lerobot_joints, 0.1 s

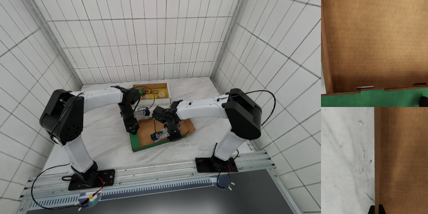R joints 59 92 55 -55 1 -47, 154 -101 33, 0 -3 -100, 98 18 -1, 2. L joints -34 102 72 -62 7 40, 242 117 57, -11 -6 -99, -95 -27 12, 92. Camera -164 -1 675, 66 -7 -75, -11 -99 0
{"right_j1.pos": 59.3, "right_j2.pos": 92.0, "right_j3.pos": 55.4, "right_j4.pos": -55.0, "right_j5.pos": 1.1, "right_j6.pos": -46.8, "right_grip.pos": 3, "left_j1.pos": -34.1, "left_j2.pos": 102.4, "left_j3.pos": 71.8, "left_j4.pos": -62.3, "left_j5.pos": 6.6, "left_j6.pos": 40.0, "left_grip.pos": 100}

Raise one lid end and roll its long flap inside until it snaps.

{"right_j1.pos": 59.1, "right_j2.pos": 92.1, "right_j3.pos": 55.2, "right_j4.pos": -52.9, "right_j5.pos": 1.7, "right_j6.pos": -46.0, "right_grip.pos": 0, "left_j1.pos": -36.4, "left_j2.pos": 103.0, "left_j3.pos": 69.1, "left_j4.pos": -56.6, "left_j5.pos": -0.4, "left_j6.pos": 38.4, "left_grip.pos": 100}
